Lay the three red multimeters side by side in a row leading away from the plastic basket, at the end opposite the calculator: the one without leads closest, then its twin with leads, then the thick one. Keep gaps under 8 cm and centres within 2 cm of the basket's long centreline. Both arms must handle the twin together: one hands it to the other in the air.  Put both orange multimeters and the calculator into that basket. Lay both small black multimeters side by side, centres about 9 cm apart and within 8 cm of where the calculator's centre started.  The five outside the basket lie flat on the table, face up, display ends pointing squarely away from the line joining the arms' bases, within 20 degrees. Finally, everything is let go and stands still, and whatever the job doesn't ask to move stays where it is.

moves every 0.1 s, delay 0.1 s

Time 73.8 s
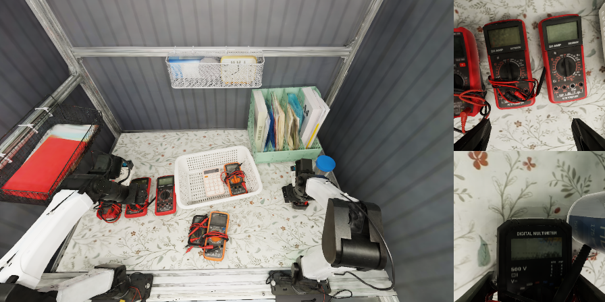C551 R577694338520595525598479502077 L409663322499595532600501501085

R500496500
R498480498500501500500
R496465495
R493453495500500500500
R491452493499499500500
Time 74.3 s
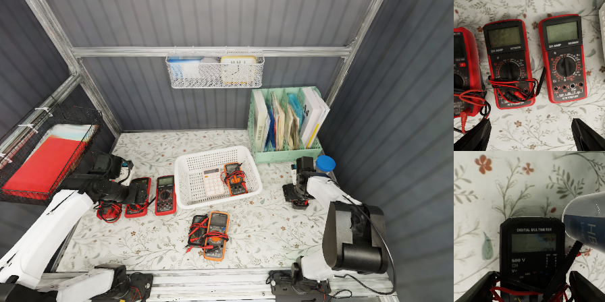C551 R577686339520594528598479502077 L409663322499595532600501501085

R477469480496488501500
R466485468493477502500
R452494455491460504510
R443498448490447504510
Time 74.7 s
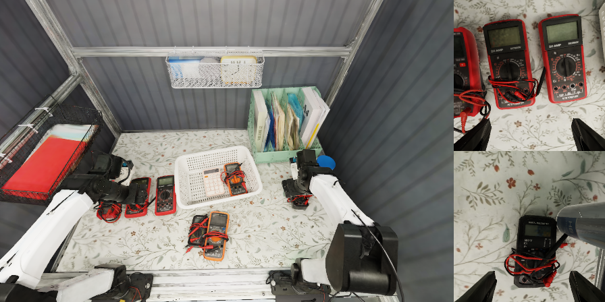C551 R569676335514594531596480519080 L409663322499595532600501501085

R441499445489441505506
R441499445489439504500
R443496450490439503500
R444494453491439502500
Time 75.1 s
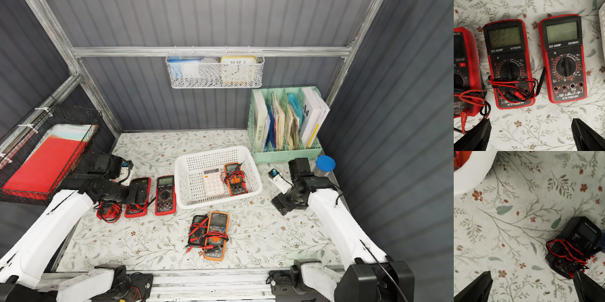C551 R551672322493596528570485570086 L409663322499595532600501501085

R445498454489440501500
R447499457487441500500
R447498462488441499500
R448499465488441497500
